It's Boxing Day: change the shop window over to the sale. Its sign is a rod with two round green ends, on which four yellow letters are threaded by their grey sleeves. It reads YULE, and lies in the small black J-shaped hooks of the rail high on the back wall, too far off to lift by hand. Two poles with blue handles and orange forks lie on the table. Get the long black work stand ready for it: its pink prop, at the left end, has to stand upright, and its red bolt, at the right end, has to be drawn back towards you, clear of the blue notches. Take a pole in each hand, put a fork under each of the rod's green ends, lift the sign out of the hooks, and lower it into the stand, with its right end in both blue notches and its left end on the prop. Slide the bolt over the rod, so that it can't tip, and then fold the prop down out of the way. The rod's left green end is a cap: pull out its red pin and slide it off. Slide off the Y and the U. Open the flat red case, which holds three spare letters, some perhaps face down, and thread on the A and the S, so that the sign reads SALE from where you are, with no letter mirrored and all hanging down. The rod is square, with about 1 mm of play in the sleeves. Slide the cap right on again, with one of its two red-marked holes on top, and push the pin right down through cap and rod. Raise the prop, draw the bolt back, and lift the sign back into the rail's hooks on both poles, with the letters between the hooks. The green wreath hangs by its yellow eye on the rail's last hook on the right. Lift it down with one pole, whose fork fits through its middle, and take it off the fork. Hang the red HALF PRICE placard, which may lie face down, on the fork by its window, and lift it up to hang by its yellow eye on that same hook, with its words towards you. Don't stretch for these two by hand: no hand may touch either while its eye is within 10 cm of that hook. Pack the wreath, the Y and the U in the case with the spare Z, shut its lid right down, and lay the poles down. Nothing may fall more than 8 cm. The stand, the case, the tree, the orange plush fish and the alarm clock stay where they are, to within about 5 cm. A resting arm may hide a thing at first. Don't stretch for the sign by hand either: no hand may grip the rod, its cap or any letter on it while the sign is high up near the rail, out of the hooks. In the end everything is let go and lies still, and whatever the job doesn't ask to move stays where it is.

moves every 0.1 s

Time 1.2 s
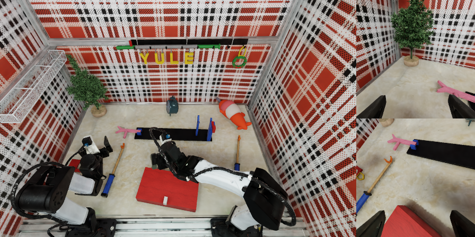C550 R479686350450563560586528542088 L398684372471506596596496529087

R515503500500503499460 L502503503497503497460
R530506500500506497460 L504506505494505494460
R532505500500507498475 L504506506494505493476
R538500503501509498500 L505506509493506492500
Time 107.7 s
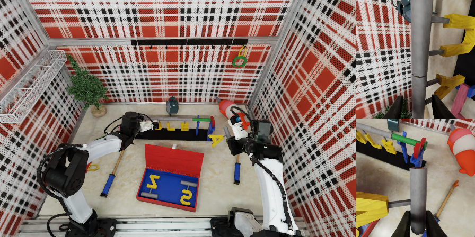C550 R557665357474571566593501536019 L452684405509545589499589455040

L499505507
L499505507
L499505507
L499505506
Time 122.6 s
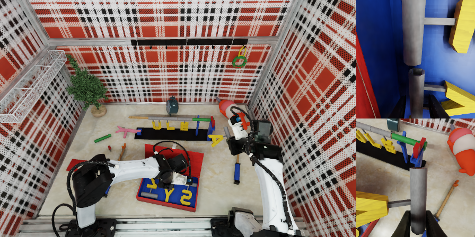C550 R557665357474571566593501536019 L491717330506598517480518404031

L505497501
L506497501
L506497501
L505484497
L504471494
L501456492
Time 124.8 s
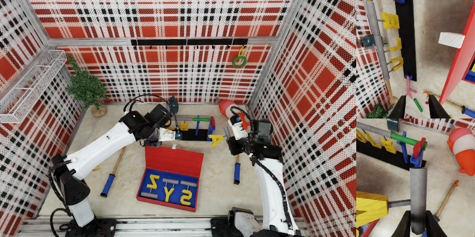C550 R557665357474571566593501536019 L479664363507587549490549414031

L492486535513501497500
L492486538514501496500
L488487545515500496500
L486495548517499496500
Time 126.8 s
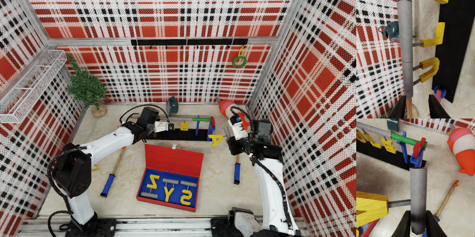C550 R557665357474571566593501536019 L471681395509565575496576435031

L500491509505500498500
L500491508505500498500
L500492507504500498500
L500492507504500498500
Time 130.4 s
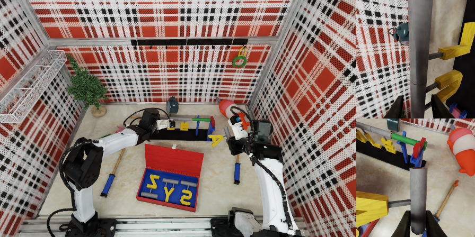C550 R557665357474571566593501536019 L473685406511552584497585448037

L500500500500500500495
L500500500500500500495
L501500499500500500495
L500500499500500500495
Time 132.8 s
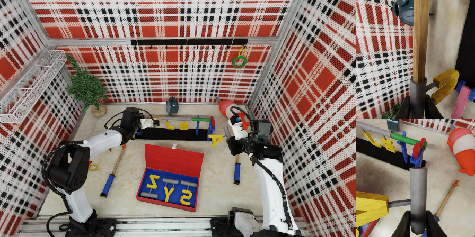C550 R557665357474571566593501536019 L451685408511552585498586448019

L451502499
L451502499
L451502498
L453502497
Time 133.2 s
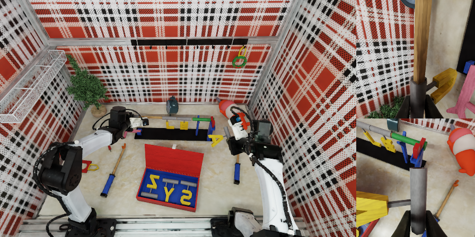C550 R557665357474571566593501536019 L437685410510551585498586449019

L454503496
L456503496
L455501495498502502500
L454498495499502502500
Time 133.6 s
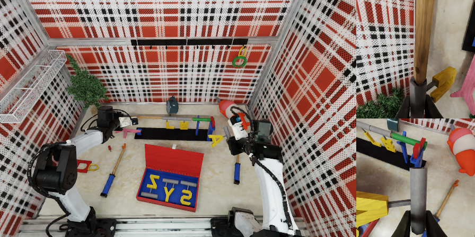C550 R557665357474571566593501536019 L422685411508552585499585448018

L470496479495503502500
L493493462491506501500
L509492458490508500500
L518492453489508500500
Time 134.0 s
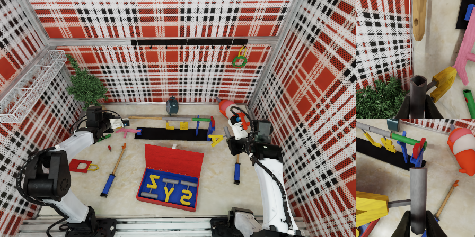C550 R557665357474571566593501536019 L415683405506556583498583444018

L521500451487507500500
L524508445484507500500
L518509455486505500500
L514508455486504501500
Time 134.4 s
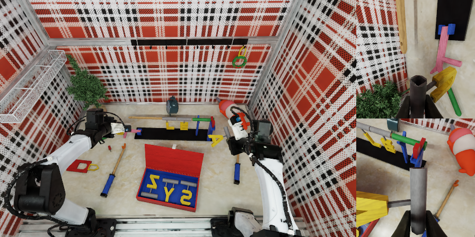C550 R557665357474571566593501536019 L421681393510564576494577436018

L513508452485503501500
L516507445484503501500
L513506454487502500500
L512507453486501500500
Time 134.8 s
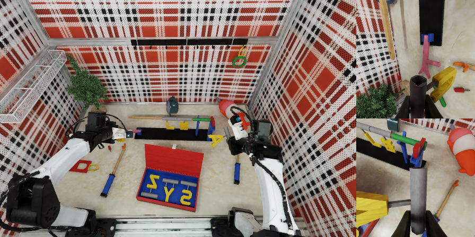C550 R557665357474571566593501536019 L426680382511571570490571430018

L511510450484500500500
L514510444483501501500
L510508453486501500500
L508508452485500500500
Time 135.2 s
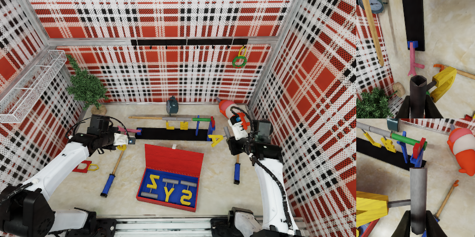C550 R557665357474571566593501536019 L430679371512578562487563423018

L509510449484500501500
L512509443483500501500
L510505452486500500500
L507505453486499501500
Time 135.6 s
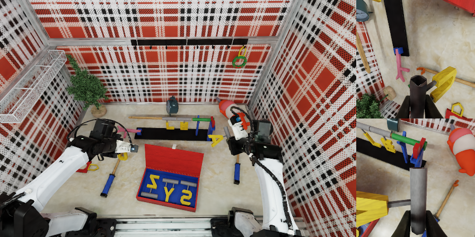C550 R557665357474571566593501536019 L435680359512584552485553417018

L507505451485499501500
L510503446484500501500
L508500455487500500500
L507498456487499501500
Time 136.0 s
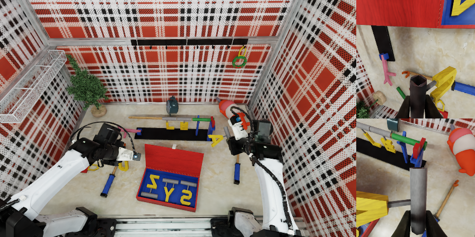C550 R557665357474571566593501536019 L439681348511590542482543412018

L510500454486499501500
L514500448485500501500
L509500456487499501500
L512500463488497501500
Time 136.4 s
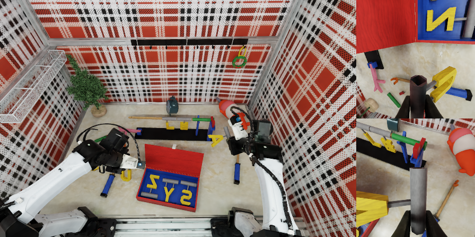C550 R557665357474571566593501536019 L445681337511594532479534408018

L520500467488497501500
L529502467488498502500
L520503473490497502500
L519504481491496502500
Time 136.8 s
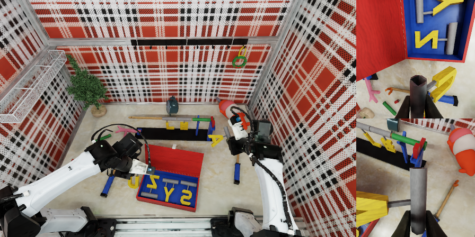C550 R557665357474571566593501536019 L455681330511596525477527406018

L519503487493495501500
L525503490493496501500
L523503489494498501500
L513501491495497501500
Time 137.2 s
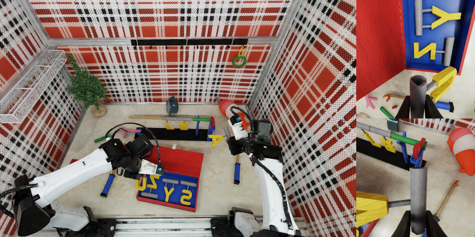C550 R557665357474571566593501536019 L464683329510597521478523405018

L509500492496497501500
L508500492496498501500
L508500492496499501500
L506501491496499501500
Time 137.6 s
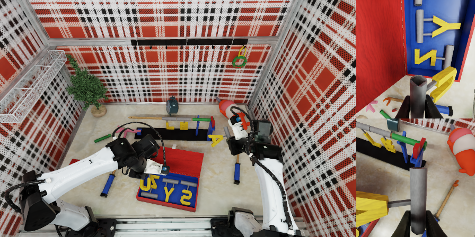C550 R557665357474571566593501536019 L468683329510597521480522405018

L504500492496499501500
L504500492496499501500
L504500492496499502500
L504501491496500502500
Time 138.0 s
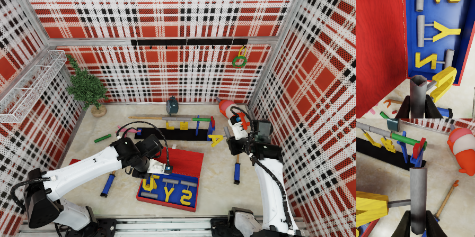C550 R557665357474571566593501536019 L471683329510597520480522404018

L500501491496500502500
L496501491496499502500
L495500492497499502500
L495500492497499502500
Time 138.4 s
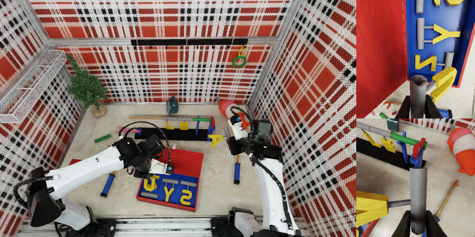C550 R557665357474571566593501536019 L472683329510597520480521404018

L494500492497500502500
L494500492497500502500
L495500493497500501500
L496499494
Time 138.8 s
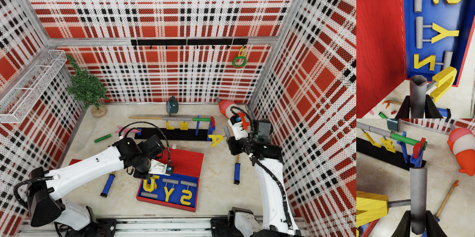C550 R557665357474571566593501536019 L472683329509598519480521404018

L498499495
L499498496
L500498498
L501498499
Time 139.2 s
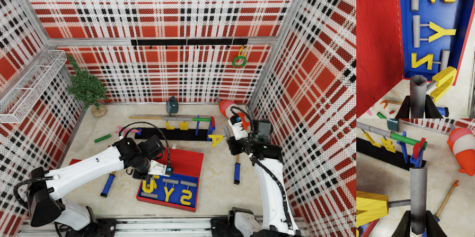C550 R557665357474571566593501536019 L471683328508598517480518404018

L501498500
hold
hold
hold
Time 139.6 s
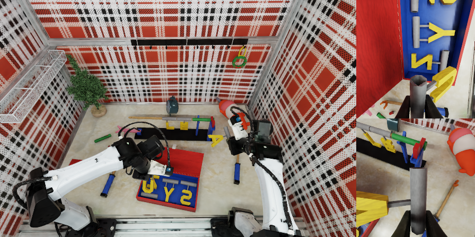C550 R557665357474571566593501536019 L471683327509598517480519404018

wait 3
L498508495500499502500
L497515490500499504500
L497525490500499504500
L496533495500498504500
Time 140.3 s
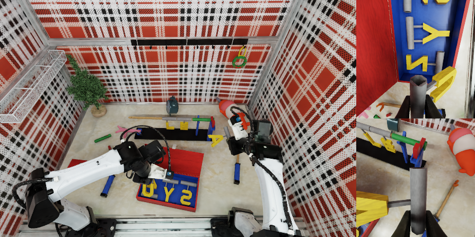C550 R557665357474571566593501536019 L471687324508599515479516404018

L496534503501497502500
L498533508502498501500
L500528512
L501526514
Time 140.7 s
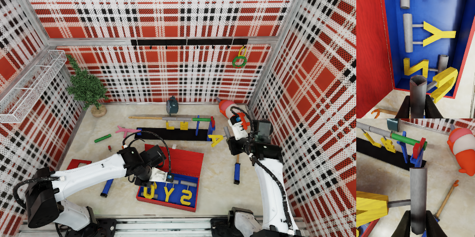C550 R557665357474571566593501536019 L471694325508598517480518404018

L500525516
L500526518
L499526516
L498526514
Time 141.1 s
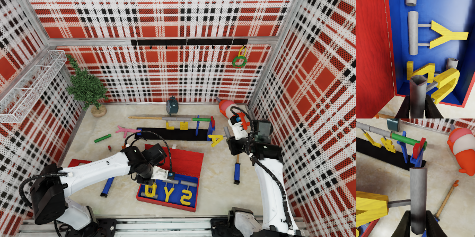C550 R557665357474571566593501536019 L472698328508598517482518403019

L498529514500501503500
L497531513500501503500
L496527509500501504500
L495526507500501504500
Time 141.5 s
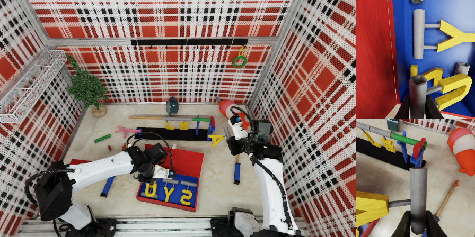C550 R557665357474571566593501536019 L473702331509598517482518403019

L495524507500501504500
L495524507500500504500
L494521507500500504500
L494521506500500504500
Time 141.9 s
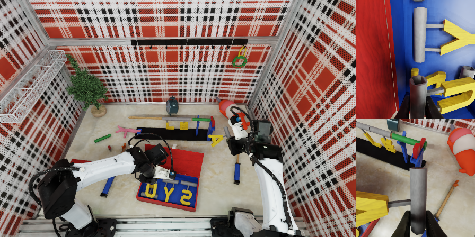C550 R557665357474571566593501536019 L473705332509598517482518403019

L493520506500500504500
L493522507500500504500
L493522506500500504500
L493519505500500504500
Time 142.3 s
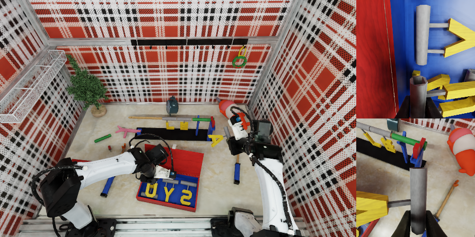C550 R557665357474571566593501536019 L474708333509598517482519403019

L493516504500501504500
L492514503500500504500
L492514503499500504500
L491514502499500505500
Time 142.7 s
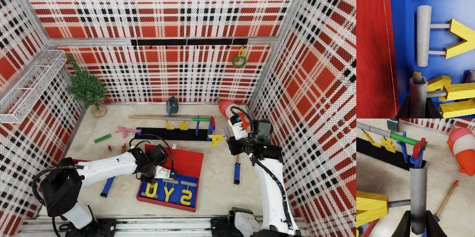C550 R557665357474571566593501536019 L474708334510598518482519404019

L491513502499500505500
L492512501499500504500
L493508500500501503500
L496503500
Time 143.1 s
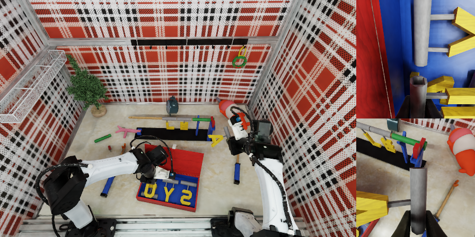C550 R557665357474571566593501536019 L472711334507598516481517403018

hold
hold
hold
L499499500500500501521
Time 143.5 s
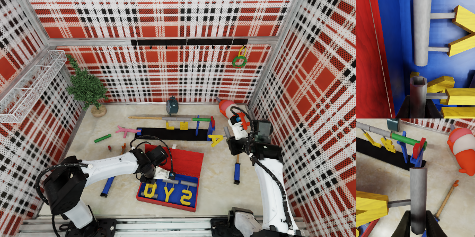C550 R557665357474571566593501536019 L472712334506598517481518404022

L500499500500500500521
L501499499499500500512
L502499499
L502499499
L502499500
R489498503503496496500 L501486497
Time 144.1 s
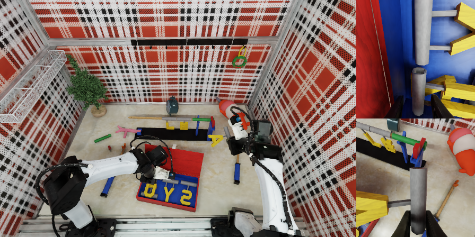C550 R557665357474571566593500536019 L472711334506598517480518404038

R479496505506492493500 L501472493
R470493508510488489500 L500458492
R470491509512488487500 L499448490
R479492509512491488500 L497454490
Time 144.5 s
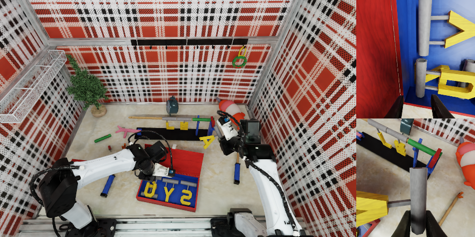C550 R546664358471569567587490548019 L472701334506598518480519404038

R483491510512493489500 L487460496501497495500
R484492511512493489500 L478466503501494493500
R480491511512492488500 L474464509501492490500
R478491511513491488500 L472464514502492488500
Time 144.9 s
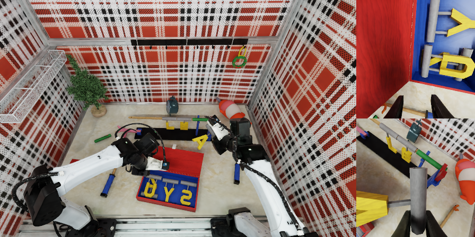C550 R540662360470565570581479554019 L467692336510597520487522403038

R479492511512491488500 L474466514502494487500
R479493512512491488500 L477466514502495486500
R479493513512491488500 L478465514502495485500
R477492513512491488500 L480463515503496484500
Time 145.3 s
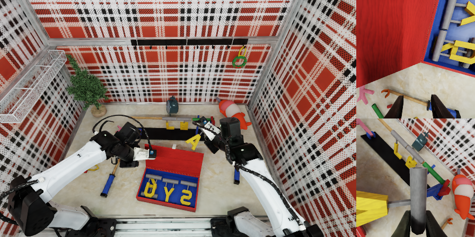C550 R531660362468561573570464561019 L455682343518595524502524403038

R477491513513491488500 L481461516504496483500
R477490513513491488500 L482460516505497483500
R477488513514491488500 L482459515505497483500
R477487514514491489500 L483460515505497483500
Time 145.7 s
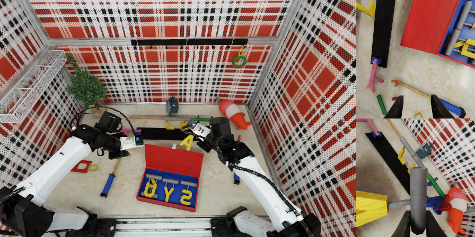C550 R523660364466558574557451565019 L445672350528591529515526405038

R475485514515491489500 L483459514505497483500
R474483514516491490500 L483459514505497483500
R473481515516491490500 L483459514505498483500
R473479515517491491500 L484460515505498483500
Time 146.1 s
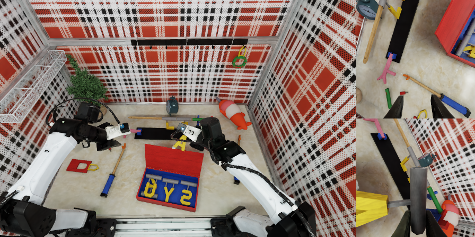C550 R515660366463555575544439566019 L436661357537585537527528408038

R472478516518491491500 L485463515504498483500
R472478515518491492500 L485465515504498483500
R470477515519492492500 L485464515504497483500
R469477516519492493500 L485462516505497482500
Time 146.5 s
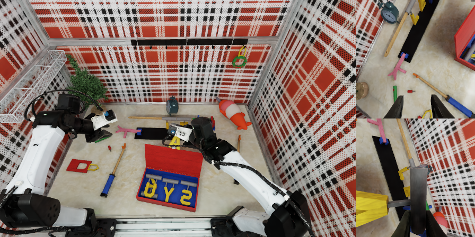C550 R506659369460550577530428562019 L427652364544578543539527412038

R469477515520492493500 L485462516505497482500
R465477517522491493500 L498476517504499485500
R459478519524490492500 L511489517503501488500
R468481516519493494500 L516496512503503491500
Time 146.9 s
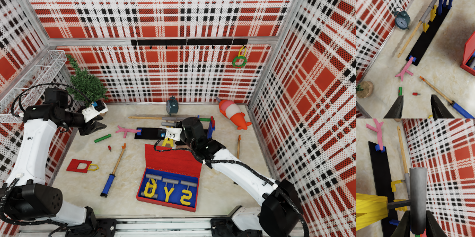C550 R495657372455541579516417553019 L422647369550573547546524415038

R467480514520492494500 L514495508503503493500
R465476514522491493500 L511495504503502494500
R470475513519493496500 L510495502502502495500
R466476513520492495500 L510495502501502495500
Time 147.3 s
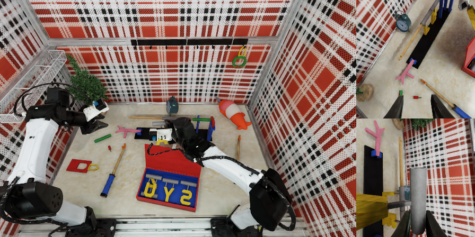C550 R486657375450534579504409542019 L423647371552571548546524415038

R464475514522491494500 L510494501501502495500
R470477511519493496500 L508495501501502496500
R465478510519492496500 L505496501501501497500
R462478510520492495500 L502498501
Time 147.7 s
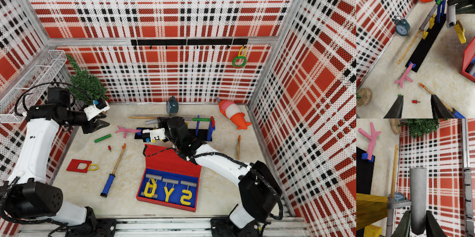C550 R477655379445527579494404528019 L425645371555569548546523414038

R463478510518492497500
R460482507517493497500
R459484505515493498500
R452483504516493498500
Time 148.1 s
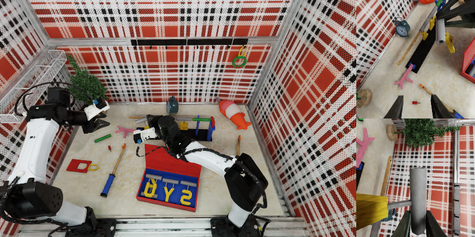C550 R465654381440520577486402515019 L425645371555568548546523414038

R465485503512496499500
R466487502511497500500
R467487502509499501500
R465488503509499502500
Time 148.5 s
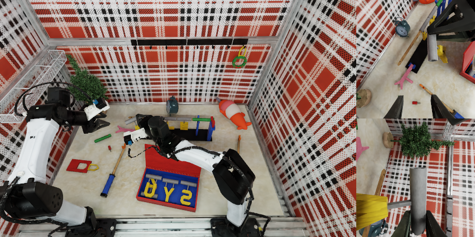C550 R455654381436517575484402508019 L425645371555568548546523414038

R468491502508500501500
R480493503506501501500
R484491504506502502500
R486490504506502502500
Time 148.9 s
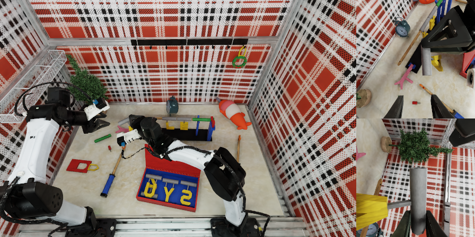C550 R446654381435514574482402503019 L425645371555568548546523414038

R485490503505501502500
R485492502504501502500
R487493502504501502500
R488494502504501502500
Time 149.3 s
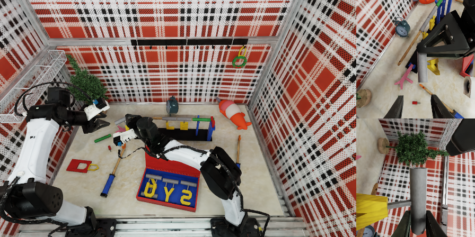C550 R443654381434513574482402501019 L425645371555568548546523414038

R488495502504501502500
R488494502504501502500
R490493502504501502500
R493492502503502502500
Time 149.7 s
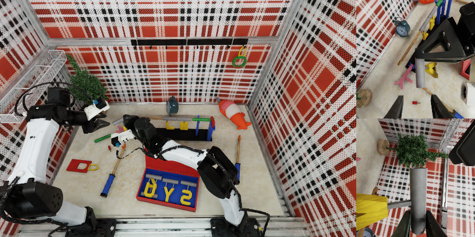C550 R440654381434512574482402500019 L425645371555568548546523414038

R496492502503502502500
R497492502503502502500
R497494502502501502500
R497494502502501502500
